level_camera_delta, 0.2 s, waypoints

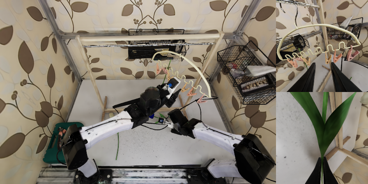R 230 812 409, 4 82 57, 27 -56 78, 4. L 173 500 436, 74 3 67, 65 19 -73, 41. Camera 892, -1 77 64, 100 1 0

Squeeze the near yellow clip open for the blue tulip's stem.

R493460519531484493497 L500500500
